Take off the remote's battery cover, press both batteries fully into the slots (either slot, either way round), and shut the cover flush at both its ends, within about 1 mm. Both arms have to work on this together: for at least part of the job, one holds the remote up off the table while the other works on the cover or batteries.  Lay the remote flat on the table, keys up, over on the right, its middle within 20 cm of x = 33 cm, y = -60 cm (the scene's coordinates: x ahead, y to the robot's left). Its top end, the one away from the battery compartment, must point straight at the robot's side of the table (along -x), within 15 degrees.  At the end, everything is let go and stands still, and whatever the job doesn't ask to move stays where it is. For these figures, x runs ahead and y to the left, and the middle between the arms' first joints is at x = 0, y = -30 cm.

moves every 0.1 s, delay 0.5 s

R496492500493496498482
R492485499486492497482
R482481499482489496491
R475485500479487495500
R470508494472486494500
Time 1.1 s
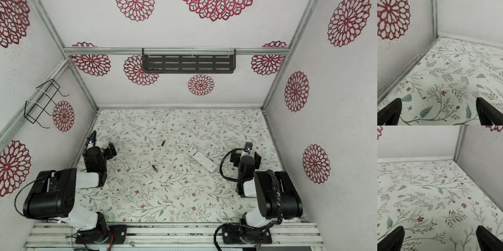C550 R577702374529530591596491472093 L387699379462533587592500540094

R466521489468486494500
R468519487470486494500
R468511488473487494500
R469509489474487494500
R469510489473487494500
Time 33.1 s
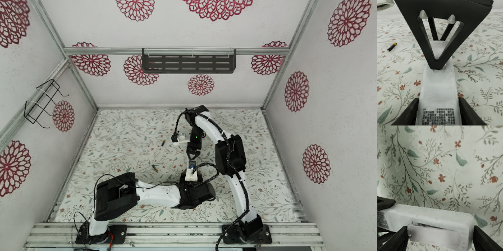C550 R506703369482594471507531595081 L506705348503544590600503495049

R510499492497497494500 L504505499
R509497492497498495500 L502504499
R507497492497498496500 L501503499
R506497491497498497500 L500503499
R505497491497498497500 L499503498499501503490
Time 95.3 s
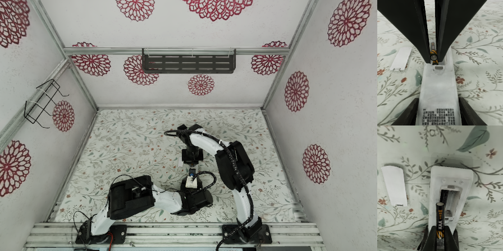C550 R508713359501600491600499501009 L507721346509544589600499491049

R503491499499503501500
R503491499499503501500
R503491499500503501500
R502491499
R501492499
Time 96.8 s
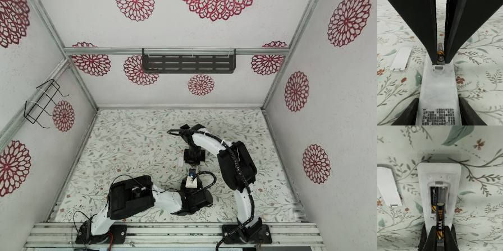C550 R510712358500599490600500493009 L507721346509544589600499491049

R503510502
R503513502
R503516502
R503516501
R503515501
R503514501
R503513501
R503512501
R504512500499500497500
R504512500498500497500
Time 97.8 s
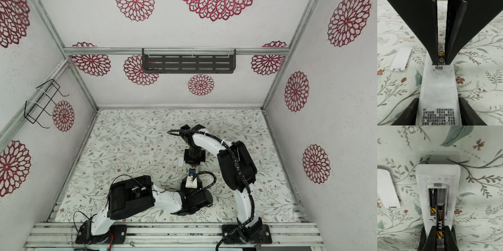C550 R510713358499600490600500492009 L507721346509544589600499491049

R503510500498500497500
R502506500
hold
R500498501
R500498501
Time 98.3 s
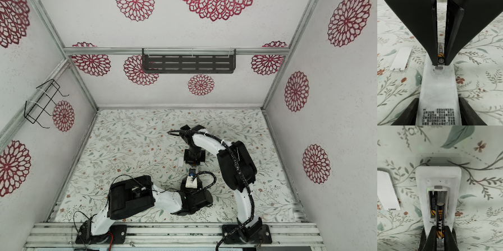C550 R510714358500600490600500492009 L507721346509544589600499491049

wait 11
R499498508503500501500
R499498512504501501500
R499498516505501501500
R498499514505501502500
R498500513504500502500
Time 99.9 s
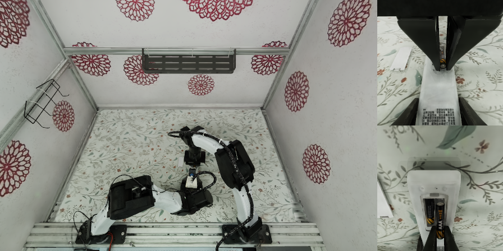C550 R510717359502599489600498492009 L507721346509544589600499491049

R498501515505500502500
R498501518506501502500
R498501520507501502500
R497501521507500502500
R497502520507500502500
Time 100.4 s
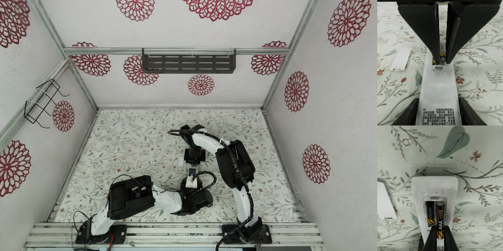C550 R511715361502600492600497492009 L508721346509544589600499491049

R497502520507500502500
R497502519507500502500
R497502519506500502500
R497502519506500502500
R497502518507500502500
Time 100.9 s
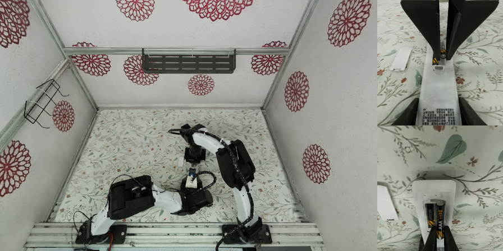C550 R511715362501600493600498491009 L507721346509544589600499491049

R497502518507500502500
R498502518507500502500
R498502517506501501500
R499502515506501501500
R499502515506501501500
R499502515505501501500
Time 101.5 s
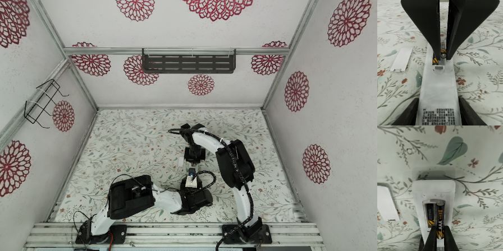C550 R510715362501600493600498491009 L507721347508544589600499491049

R499502515505501501500
R499501507504501501500
R498500502503500500500
R498500497502500500500
R498499494
R498499491500500500500
R498498488
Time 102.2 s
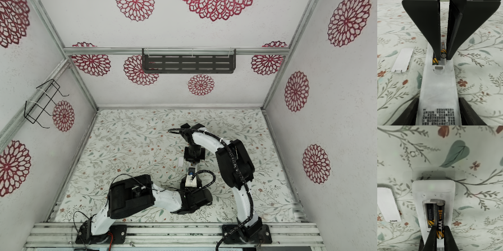C550 R510715363501600494600498492009 L507721347508544589600499492049

R498498488
R498498488
R498498488
R498501489497500500500
R499503490494500500500
R499504492492499500500
R499504492493499500500
R499504492493499501500
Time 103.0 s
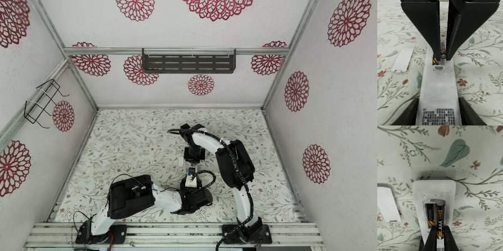C550 R510715363501600495600498492009 L507721347508544590600499492049

R498504492493500501500
R498504492493500501500
R498504493494500501500
R498504493494500501500
R499504493494499501500
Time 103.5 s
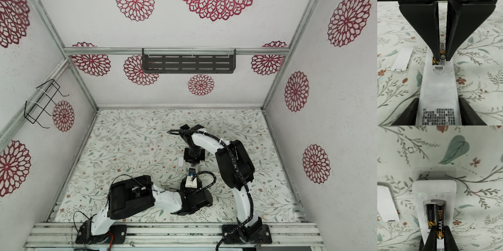C550 R510715362502600494600497492009 L507721346508544590600499491049

R499504493495499501500
R499504493496499501500
R499504494497499500500
R499505494
R499504495
R499501491500500500500
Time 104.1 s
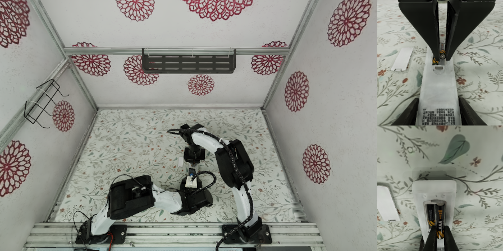C550 R510715362502600492600497491009 L507721346508544590600499491049

R499498487502500500500
R500499488
R501499489
R501501489496500499500
R501504489493500499500
R501504489493500499500
R501504489493500500500
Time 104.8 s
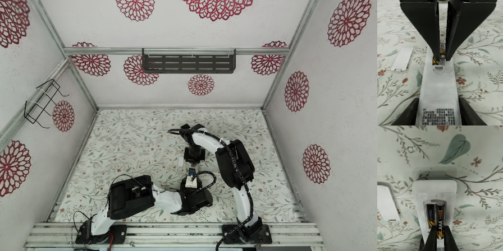C550 R510715362501600493600499492009 L507721346508544590600499491049

R500504489494500500500
R500504489495500500500
R500504489495500500500
R501504489495500500500
R501504489495500500500
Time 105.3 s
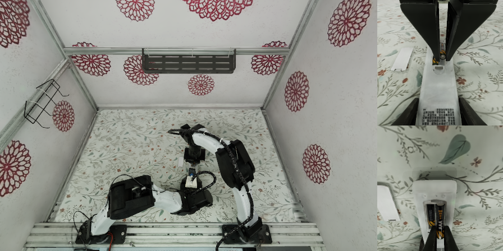C550 R510715362501600493600499492009 L507721346508544590600499491049

R500504489495500500500
R500504489495500499500
R500501488498500499500
R499498488500500499500
R499498488
R500498488
R500501488497500499500
R500504488493500499500
R500504488493500499500
R500504488493500500500
R500504488494500500500
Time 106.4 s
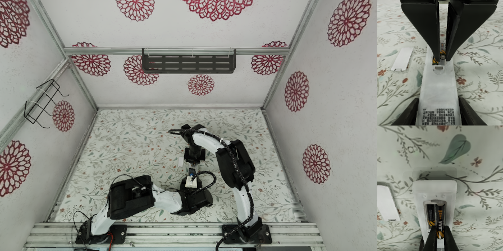C550 R510715362500600493600499491009 L507721346508544590600499491049

R500504488495500500500
R500504488495500500500
R500504488495500500500
R500504488495500500500
R500504488495500500500
R500504488495500500500
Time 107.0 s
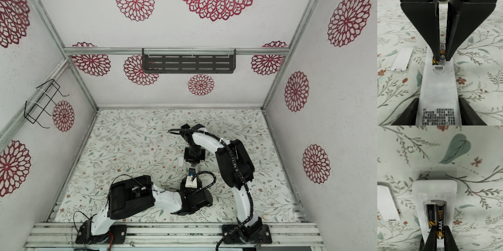C550 R510715362501600492600499491009 L507721346508544590600499491049

R499501488497500500500
R499498487500500500500
R499498487
R499498488
R499501488495499499500
R499504488492499499500
R499503488492500499500
R500503488493500499500
R499504488494500500500
R499504488494500500500
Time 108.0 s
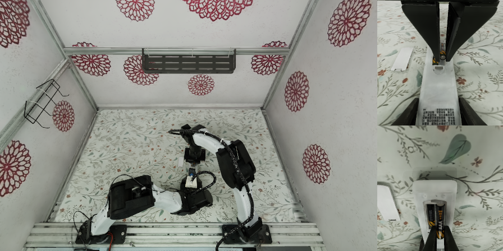C550 R510715362500600494600500491009 L507721346508544590600499491049

R499504488494500500500
R499504488494500500500
R499504488494500500500
R499504488494500500500
R500504488494500500500
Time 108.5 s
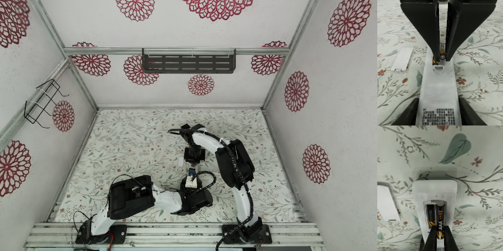C550 R510715362501600492600499491009 L507721346508544590600499491049

R499501488497499500500
R499498488499499500500
R500498488
R500498488
R500501488495499499500
R500503488492499499500
R500503488492499500500
R500503488492499500500
R499504488493500500500
R499503488494500500500
R500504488494499500500
R499504488494499500500
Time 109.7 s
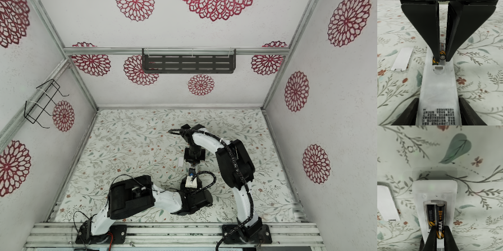C550 R510715362500600492600499491009 L507721346508544590600499491049

R500504488494499500500
R500504488494500500500
R500504488494500500500
R500496492493500500500
R500488496493500500500
R500488495493499500500
R500490493495499500500
R501493492
R501494495
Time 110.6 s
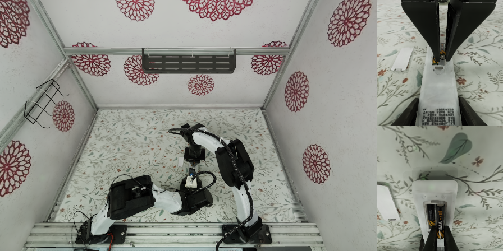C550 R510715362500600490600499492009 L507721346508544590600499491049

R501497499503500499500 L498500501
R500499500504500499500 L498501500
R499500503505500500500
R499500507506500500500
R499501508506500500500 L498500500
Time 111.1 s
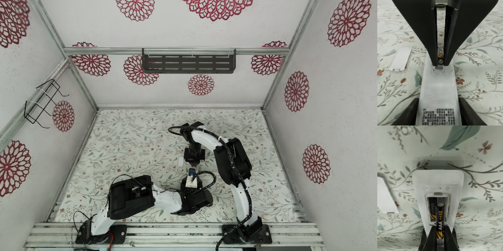C550 R510715359499598481600499492009 L508721346509544589600498491049

R499500507506500500500 L498500500
R499500507506500500500
R499500507506500500500
R499500507506500500500
R499500507506500500500
R499500507506500500500
R499500507506500500500
R499500507506500500500
R499500507506500500500
R499500507506500500500
R499500507506500500500
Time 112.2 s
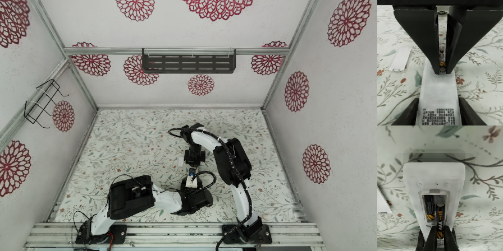C550 R510716357500598479600498492009 L508721346509544589600498491049

R499500507506500500500
R500500513507500500500
R500500520509500500500
R500500519509500500500
R499500523511500500500
R498500527512500500500
R498499530513500500500
R497499530512500501500
R497499532513500501500
R498499534514500501500
R498499537515500501500
R498499539516501501500
R498499538515501501500
R499498534515500500500
R499498532514500500500
R499498530514500500500
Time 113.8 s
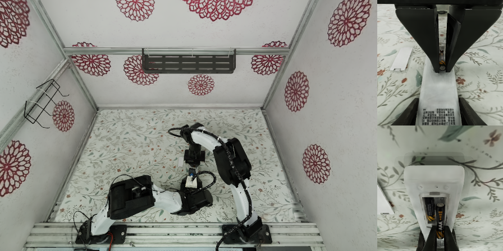C550 R510716358500598479600499492009 L507721346509544590600499491049

R499498530514500500500
R499497530513500500500
R499497528513500500500
R499497528512500500500
R499497525511500500500
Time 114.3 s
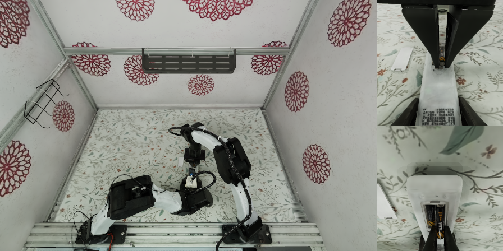C550 R510717360499598481600499491009 L507721346508544590600499491049

R499497524511500500500
R499497522510500501500
R499497522510500501500
R499500522514500500500
R500504522517500499500
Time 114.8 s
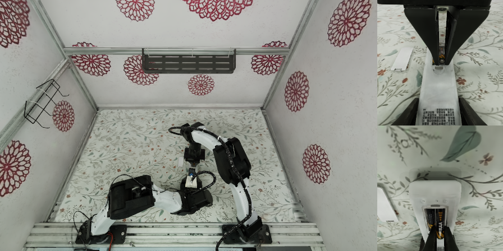C550 R510717361499599483600499492009 L507721346508544590600499491049

R501504521517500499500
R501503521516500498500
R501503521513499498500
R501503521512500498500
R501503521512500498507
R501502521512500498507
R501503521512500498505
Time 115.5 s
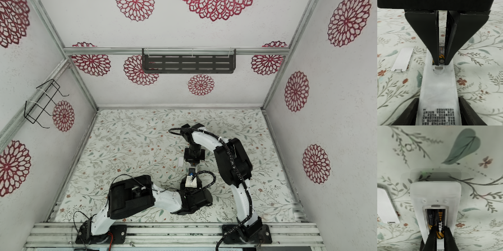C550 R509717362499599487600500492009 L507721347508544590600499492049

R503503518510500498500
R504503517510500498500
R503503517510500498500
R504490506512500497500
R504478495514499496500
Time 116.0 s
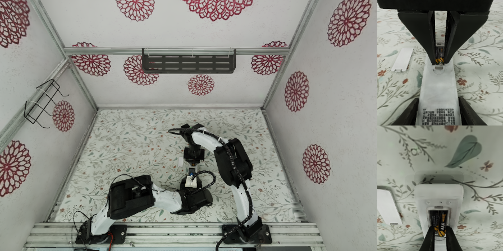C550 R509717363498599490600501492015 L507721347508544590600499491049

R505478495513499496500
R505479496509501497500
R505482497505502498500
R504485494503502499500
R503489493502502499484
R501491492501502499484
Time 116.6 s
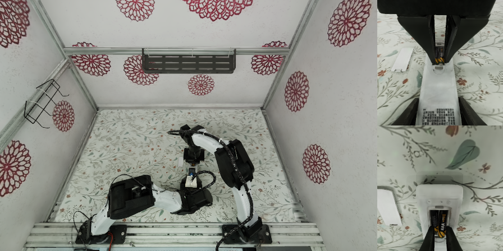C550 R509717363500600496600500494015 L507721347508544590600499491049

R500492494
R499492494
R500492494
R501492495
R501492495
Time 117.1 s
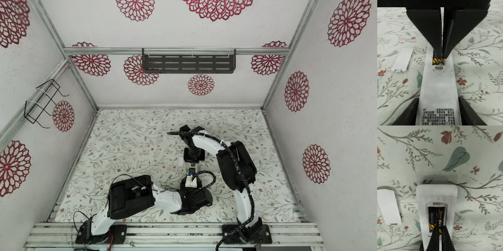C550 R510715364502600501600498494002 L507721347508544590600499491049

R501492495
R501492494
R501493495
R502495496
R502499498
R502501498
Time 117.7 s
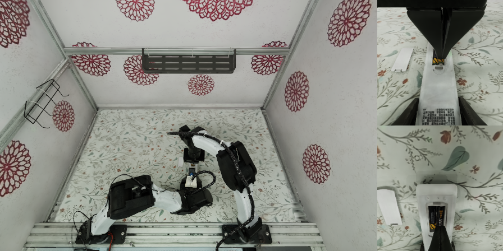C550 R510715364502600502600498493000 L507721347508544590600499491049

hold
hold
hold
hold
hold
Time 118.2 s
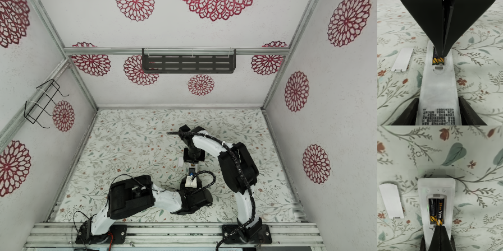C550 R510713362502600502600498492000 L507721347508544590600499491049

R499507501
R499513501
R498516502
R497518503
R497519504
R497521504
R500522500498500499500
R502526496496500498500
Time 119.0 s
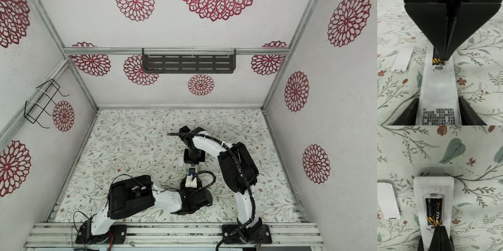C550 R510714361503600502600497492000 L507721347508544590600499491049

R505526492494500496500
R507528490492500495500
R507528490492500495500
R509531487491500494500
R510534485490500493500
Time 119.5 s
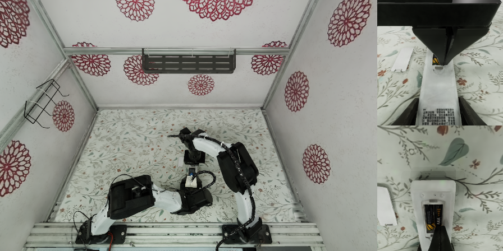C550 R510717362502600503600498492000 L507721347508544590600499491049

R511536483489500493500
R512536483489500493500
R513538481488500492500
R514540479487500491500
R515542478486500491500
R516543477485500490500
R516543477486500491500
R516543478486500491500
R516543478486500491500
R516543477486500491500
R515543477486500491500
R515543477486500491500
R516543477486500491500
R516543478486500491500
R511531484489500493500
R506520490493500496500
R501509497497499498500
R496498504500499501500
R496492504
R496487503
R493478504
R489471505
R475477507500500501500
R465486507
R462499505497500500500
R469516501495501499540
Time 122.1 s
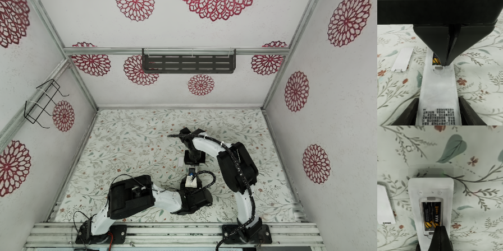C550 R511716361503600502600497492000 L507721347508544590600499491049

R479523499494502498540
R483521500494502499525
R483516503496502500500
R484513504497501501500
R488514501497501501500
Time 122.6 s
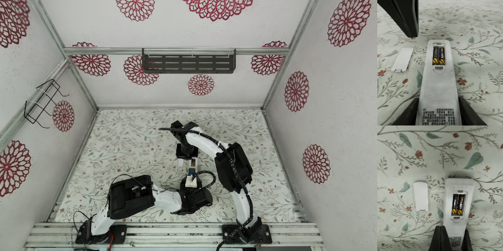C550 R500707365500600505600500494007 L507721347508544590600499491049

R490516500497501501500
R492517499496501501500
R492519500497501501500
R492520501497500502500
R492518501497500502500
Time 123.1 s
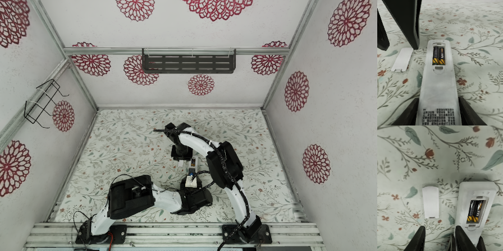C550 R495712365503600502600497492039 L507721347508544590600499491049

R493516500497500501500
R494516498496500501500
R495515498497500501500
R495514499497500501500
R495514499497500501500
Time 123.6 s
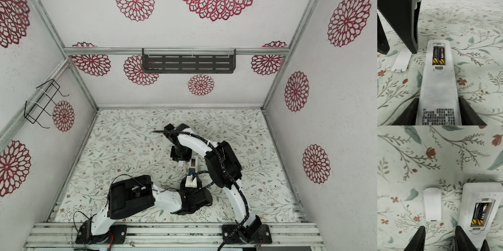C550 R494713365503600502600498491039 L507721347508544590600499491049

R496512498497500500500
R497508499
R497501500
R497498501
R498497502
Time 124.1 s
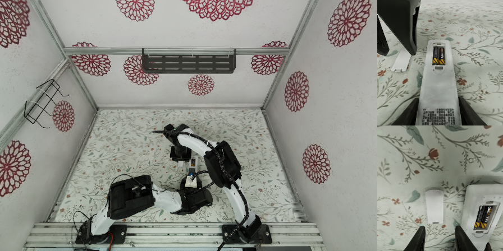C550 R493715366502600501600498491039 L507721347508544590600499491049

R499497502
R499497502
R499497502
R499497502
hold
